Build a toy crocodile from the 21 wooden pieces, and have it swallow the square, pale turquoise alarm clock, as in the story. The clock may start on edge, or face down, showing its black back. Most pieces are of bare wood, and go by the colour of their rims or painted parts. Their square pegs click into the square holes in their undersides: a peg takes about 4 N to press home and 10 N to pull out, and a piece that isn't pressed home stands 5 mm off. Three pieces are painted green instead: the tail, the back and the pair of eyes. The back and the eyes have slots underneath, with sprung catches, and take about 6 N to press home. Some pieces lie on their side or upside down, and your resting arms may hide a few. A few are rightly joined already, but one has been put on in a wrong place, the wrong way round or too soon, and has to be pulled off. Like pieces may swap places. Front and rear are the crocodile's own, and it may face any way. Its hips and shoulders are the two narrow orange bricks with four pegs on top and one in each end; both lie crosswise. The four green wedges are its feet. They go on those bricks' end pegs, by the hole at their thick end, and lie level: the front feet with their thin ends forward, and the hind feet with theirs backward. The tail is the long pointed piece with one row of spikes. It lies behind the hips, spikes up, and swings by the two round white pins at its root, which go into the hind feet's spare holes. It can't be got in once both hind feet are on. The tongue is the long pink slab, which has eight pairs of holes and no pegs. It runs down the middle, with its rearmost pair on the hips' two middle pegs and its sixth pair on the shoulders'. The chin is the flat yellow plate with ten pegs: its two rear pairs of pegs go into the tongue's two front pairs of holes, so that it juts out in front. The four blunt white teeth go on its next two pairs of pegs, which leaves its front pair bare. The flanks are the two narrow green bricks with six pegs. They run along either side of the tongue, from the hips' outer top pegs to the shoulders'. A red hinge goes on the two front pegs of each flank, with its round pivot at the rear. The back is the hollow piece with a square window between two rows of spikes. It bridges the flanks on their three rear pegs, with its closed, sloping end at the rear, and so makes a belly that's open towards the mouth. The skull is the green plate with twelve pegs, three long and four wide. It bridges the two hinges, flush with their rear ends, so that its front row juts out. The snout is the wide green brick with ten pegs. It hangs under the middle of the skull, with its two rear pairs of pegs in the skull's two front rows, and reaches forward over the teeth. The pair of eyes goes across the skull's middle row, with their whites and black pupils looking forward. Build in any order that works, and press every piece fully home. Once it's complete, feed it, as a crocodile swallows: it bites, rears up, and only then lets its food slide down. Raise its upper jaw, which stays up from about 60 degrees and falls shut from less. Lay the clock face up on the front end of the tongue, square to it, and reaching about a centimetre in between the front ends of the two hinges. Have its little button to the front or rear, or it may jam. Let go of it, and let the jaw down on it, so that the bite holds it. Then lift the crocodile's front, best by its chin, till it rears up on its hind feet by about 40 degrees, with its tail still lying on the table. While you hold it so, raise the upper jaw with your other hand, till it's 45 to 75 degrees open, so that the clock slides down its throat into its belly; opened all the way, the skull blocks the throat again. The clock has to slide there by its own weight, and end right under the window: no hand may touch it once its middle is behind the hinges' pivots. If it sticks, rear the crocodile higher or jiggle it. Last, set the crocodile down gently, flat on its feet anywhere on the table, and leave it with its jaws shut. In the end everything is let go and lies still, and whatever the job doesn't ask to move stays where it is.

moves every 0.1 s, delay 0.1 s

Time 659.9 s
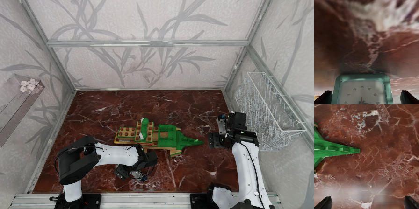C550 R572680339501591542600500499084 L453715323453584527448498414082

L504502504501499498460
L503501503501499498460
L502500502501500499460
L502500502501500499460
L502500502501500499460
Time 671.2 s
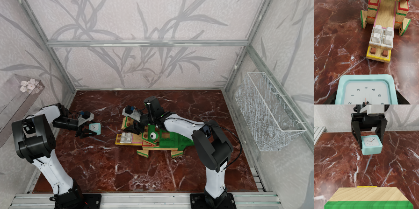C550 R459673360407538503504500600063 L417692365582556511518493402060

R530466503502501526500
R530470503502501525500
R524477503501501519500
R523481503501502517500
R522484503501502515500
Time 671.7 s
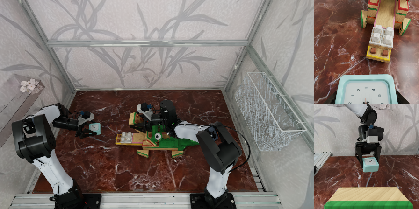C550 R468664360400509503503500600063 L417692365582556511518493402060

R521485503501502515500
R517488503501502513500
R514490503501502511500
R513492504501502510500
R513492504501502510500
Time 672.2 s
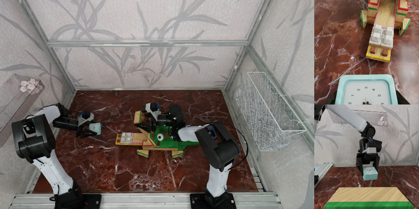C550 R474660359400495504504500600063 L417692365582556511518493402060

R513493504501502509500
R511494503501502507500
R510494503501502507500
R510495503501502507500
R509496503501502506500
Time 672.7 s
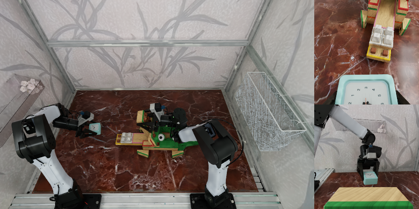C550 R477659359401487503503500600063 L417692365582556511518493402060

R507496503501502504500
R505497503501502503500
R504498503500502502500
R504498503500502502500
R504498503500502502500
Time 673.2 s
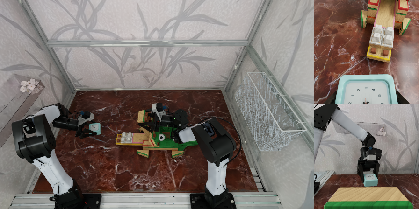C550 R477658359401484503503500600063 L417692365582556511518493402060

R504498503
R503498503
R503498503
R502499503
R501499503
